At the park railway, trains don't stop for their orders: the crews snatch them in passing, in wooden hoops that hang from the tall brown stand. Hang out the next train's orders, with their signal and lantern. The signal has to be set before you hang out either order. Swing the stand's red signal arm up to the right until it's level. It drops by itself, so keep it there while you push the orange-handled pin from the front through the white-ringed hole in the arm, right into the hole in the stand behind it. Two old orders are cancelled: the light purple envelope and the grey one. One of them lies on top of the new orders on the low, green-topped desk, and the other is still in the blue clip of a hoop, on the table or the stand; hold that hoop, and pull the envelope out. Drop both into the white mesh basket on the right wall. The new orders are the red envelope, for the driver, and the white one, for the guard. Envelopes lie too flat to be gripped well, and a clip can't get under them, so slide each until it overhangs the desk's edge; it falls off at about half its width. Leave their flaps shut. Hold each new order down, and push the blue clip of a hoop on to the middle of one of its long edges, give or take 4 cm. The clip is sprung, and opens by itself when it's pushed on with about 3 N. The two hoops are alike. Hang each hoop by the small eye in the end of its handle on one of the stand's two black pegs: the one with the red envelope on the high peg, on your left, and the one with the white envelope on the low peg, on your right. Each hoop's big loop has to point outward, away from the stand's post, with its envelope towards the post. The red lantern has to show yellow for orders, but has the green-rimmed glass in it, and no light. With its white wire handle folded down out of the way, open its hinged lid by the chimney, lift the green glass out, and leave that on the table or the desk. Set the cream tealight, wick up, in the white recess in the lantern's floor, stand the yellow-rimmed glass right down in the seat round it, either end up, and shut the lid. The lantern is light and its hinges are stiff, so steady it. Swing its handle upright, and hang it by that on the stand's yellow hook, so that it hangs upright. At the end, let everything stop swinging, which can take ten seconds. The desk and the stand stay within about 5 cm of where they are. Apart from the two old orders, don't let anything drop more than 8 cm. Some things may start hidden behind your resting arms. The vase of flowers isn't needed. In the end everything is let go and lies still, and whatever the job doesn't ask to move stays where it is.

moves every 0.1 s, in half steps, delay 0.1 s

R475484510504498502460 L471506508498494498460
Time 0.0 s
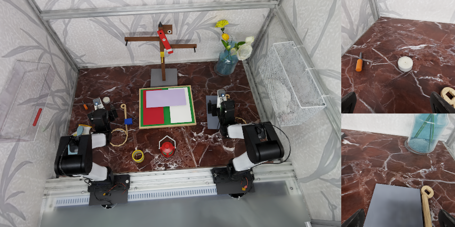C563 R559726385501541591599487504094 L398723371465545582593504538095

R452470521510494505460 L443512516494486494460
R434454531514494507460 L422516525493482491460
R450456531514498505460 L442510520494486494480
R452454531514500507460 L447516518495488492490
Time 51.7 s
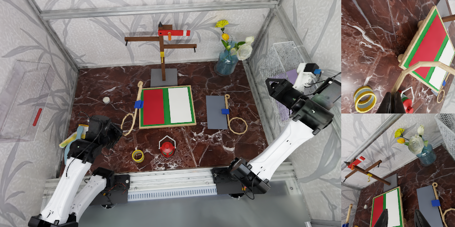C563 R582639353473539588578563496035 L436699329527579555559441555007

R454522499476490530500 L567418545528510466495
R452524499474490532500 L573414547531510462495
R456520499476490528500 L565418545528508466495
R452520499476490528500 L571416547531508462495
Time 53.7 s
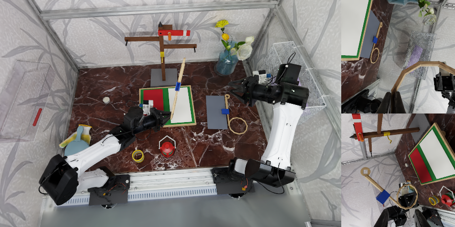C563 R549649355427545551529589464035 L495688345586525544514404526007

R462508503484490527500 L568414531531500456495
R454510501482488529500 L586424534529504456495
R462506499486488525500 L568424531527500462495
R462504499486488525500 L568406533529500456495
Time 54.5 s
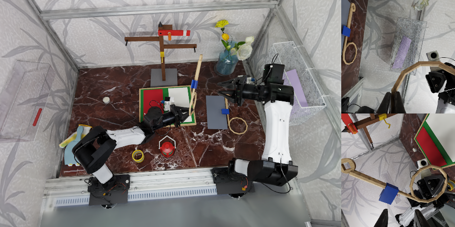C563 R539653357415536539513586450035 L518689351593502536495402519007

R484492495499494512500 L545410519525498460495
R488494493501494508500 L543418521523498461495
R489498489502494506500 L535428516520498467495
R489500489502494506500 L527434514518496469495
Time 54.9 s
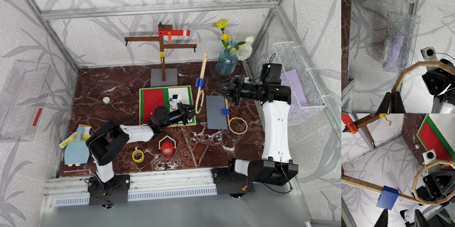C563 R538652358414533539510585449035 L526687354594492533486402515007

R489500489502494506500 L523432512516496471495
R491498489502494504500 L521434510516496473495
R494496494 L517438511516496475495
R498498496 L517442511514496475495
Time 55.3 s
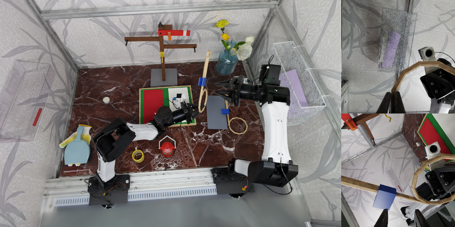C563 R537652357412531537509585449035 L530686355594486531482403513007

L517444511514496477495
L514446507514496477495
L508444505514496479495
L504446504511494481495
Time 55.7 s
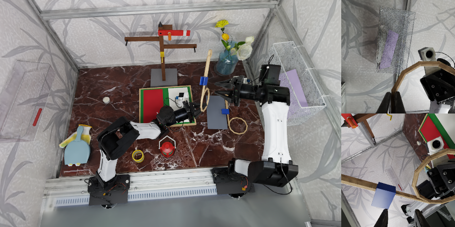C563 R536652356412530536509586450035 L533686356594484530479403512007

L502446504511494481495
L502446504511494481495
L502446504511494483495
L500454504511494485495
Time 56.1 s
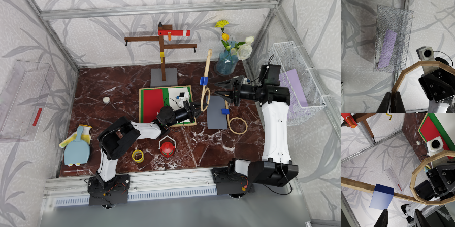C563 R536652356412531536509586450035 L533684355594481530477403511007

L496468506507494488495
L496482506505496492495
L498494504
hold
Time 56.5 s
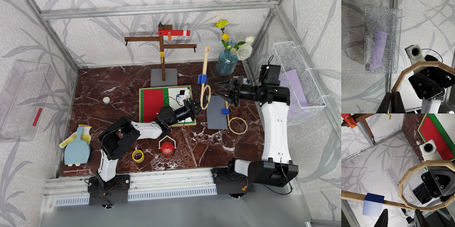C563 R536652356412531536509586449035 L533679355592474530471405507007

L500504502
L500504502
L500504500
L500504500
L500504500
hold
L500504500
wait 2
L502504500
hold
R483506511500504500500
R469512516500506498500
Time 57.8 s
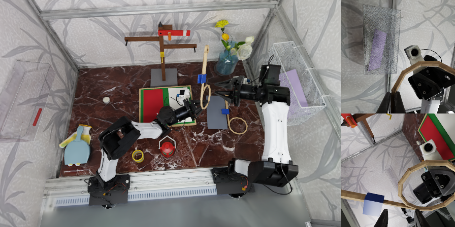C563 R536652356412531536509586449035 L533679356591473531470405506007

R463514517500506498500
R468512522500508498500
R476510526500510498500
R480512525500510498500
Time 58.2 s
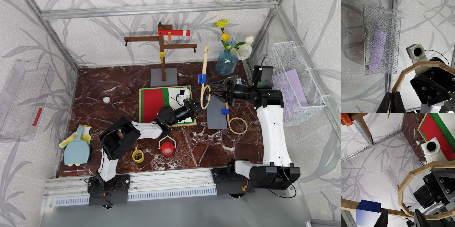C563 R530654357412532536510585449035 L533679356591474531470405506007

R483510521500510498500
R489506515502508500500
R489506513502506500500
R489508511
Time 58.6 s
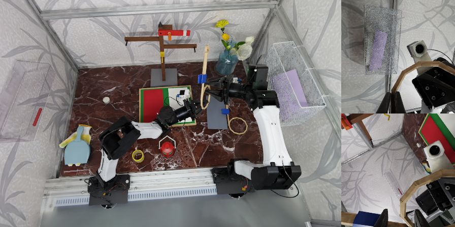C563 R528655360413532538509585448035 L533679356591474531471405507007

R485510511
R485510511
R491510509
R495508508
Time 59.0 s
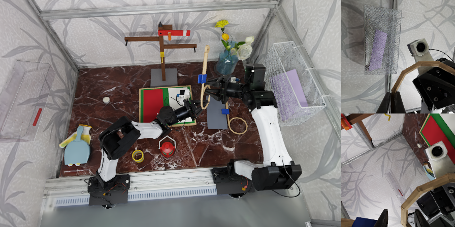C563 R526655360413532538509585448035 L533679356591474531471405506007

R498508506
R498508504
R498510504
R498508504
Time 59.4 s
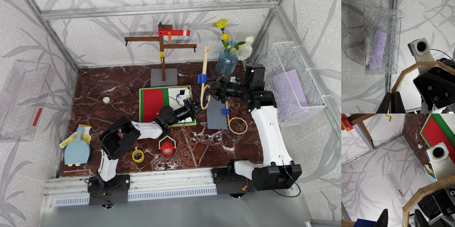C563 R526655361414532539508585448035 L533679356591474531471405506007

R498506502
hold
hold
hold
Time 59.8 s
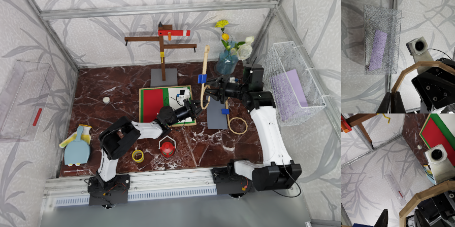C563 R525656361414532540508585448035 L533679356591474531471405506007

hold
hold
hold
hold
R500500500500500500466
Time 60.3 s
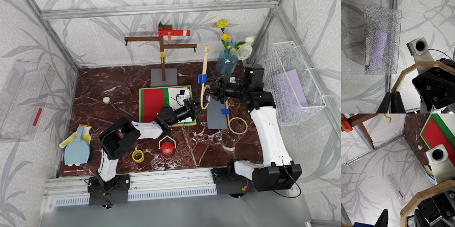C563 R525656361414532540508586449035 L533679356591474531471405506007

R500500500500500500466
R500500500500500500487
R500498500500500500493
R500498500500500500493
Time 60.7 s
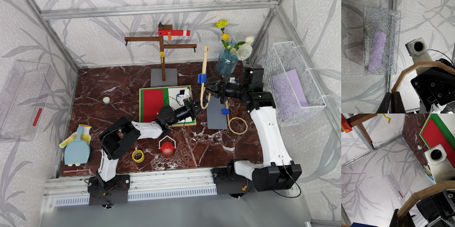C563 R525656361414532540508585449008 L533679356591473531470405506007

R500498500500500500493
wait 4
L500502498500500502529
L500502498500500502529
L500502500500500502520
L498502500
hold
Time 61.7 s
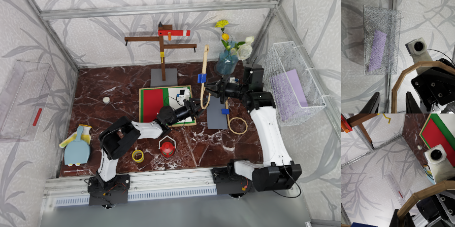C563 R525656361414532540508585449008 L533679356591474531470405506034

hold
hold
hold
L492502495
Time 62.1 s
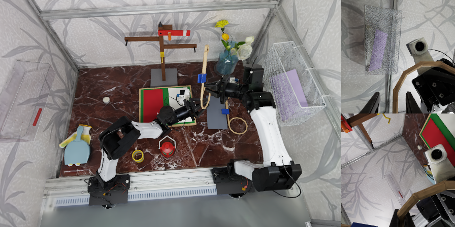C563 R525656361414532540508585448008 L534679356591474531471405507034

L484502493
L465508486
L447504478
L437496480510502499536
L433488487520506499536
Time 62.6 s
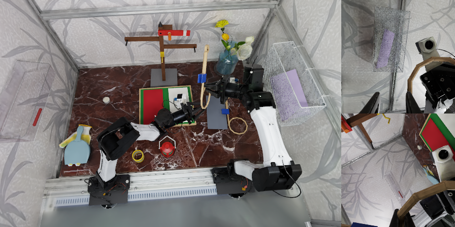C563 R525656361414532540508585448008 L529686354593480531475404510042

R516526505493504487493 L444486500532510506519
R529554510484508477493 L456490505541516515500
R543578515478510466493 L466496506547520521500
R549598515473512460493 L470502502546522525500
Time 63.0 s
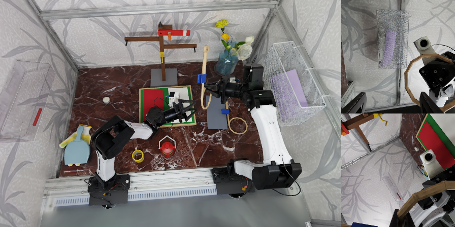C563 R527659362417538540512583445008 L521687356595482526482402500069

R553604514471514456493 L474506502546524527500
R555602510471512456493 L476506504548524529500
R558600508471512456493 L476508506548524529500
R560598508471512456493 L473512508548524531500
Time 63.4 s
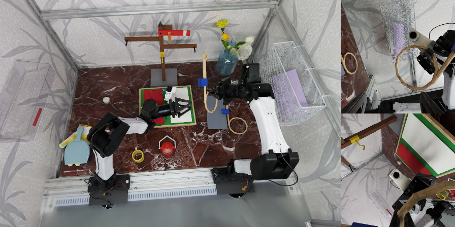C563 R533672365428559538523571433008 L516690359599492514495402481069

R560598508471512454493 L471516508546524531500
R560596508471512454493 L471518508546524531500
R562596508471512454493 L471520508544524531500
R564596506471514454493 L469522508544524533500
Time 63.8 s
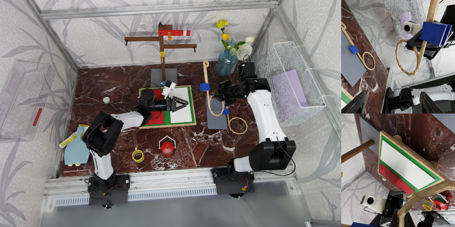C563 R540686368445577532532555423008 L511693362600506504507409460069

R564596506471514454493 L467524510544524533500
R564594504471514456493 L465526508542524533500
R562594504469512456493 L464530505542524533500
R560594502467514456493 L464536505540524535500
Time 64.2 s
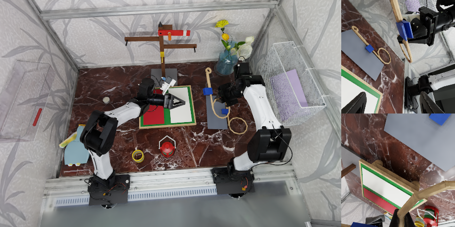C563 R549700371464590525536538415008 L507695366598522497516422439069

R560592502467514456493 L462542505538522535500
R560588500467514454493 L462552505536522537500
R562586498467516454493 L459566507533520538500
R562586498467516454493 L457568511531520540500
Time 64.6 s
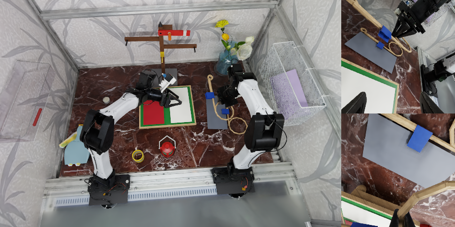C563 R556713373483598513537518409008 L503695369593537494518441421069

R549562491474512466493 L466554506522514532500
R535536486482508477493 L465550508522514532500
R523512484491504485493 L463548509526514532500
R517504483493504489493 L461548517532516534500
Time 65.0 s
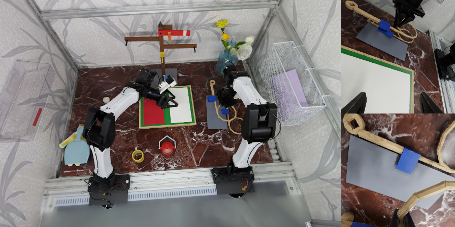C563 R561722375497600504534505406008 L500701370586551494519457412069

R513506481493502491493 L456550521534516536500
R511506481492502493493 L457550519532516536500
R509506483492502495493 L461546517528514534500
R507506482492502495493 L465542514524512530500
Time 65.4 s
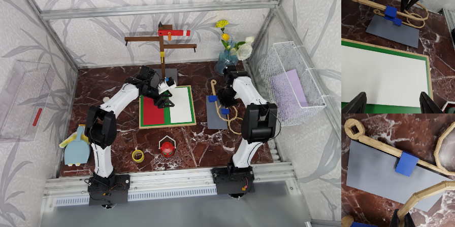C563 R562722375500600504533504406008 L495705373578563499516478404069

R505506484492500497493 L473534510515508521500
R503504488 L477530510511506519500
R501504492 L479526513511504517500
R500504496 L479526515511504517500
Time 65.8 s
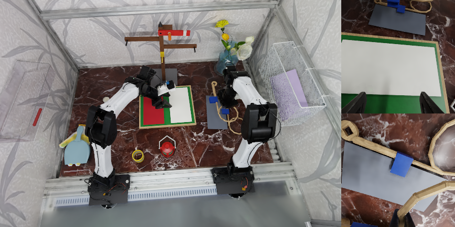C563 R563722373502600502533501406008 L493708374571570502513490401069

R500504498 L477526514513504517500
R500504500 L477524514511504517500
R500504500 L481520511507502513500
R500504500 L485516507501500510500
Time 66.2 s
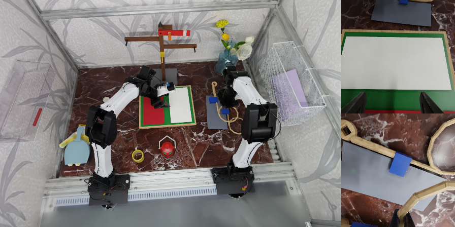C563 R563722373502600501533501406008 L491709375567574506510499400069

R498504500 L490514505498500506500
R500504500 L492512503496498506500
L492512503496498504500
L492514503496498504500
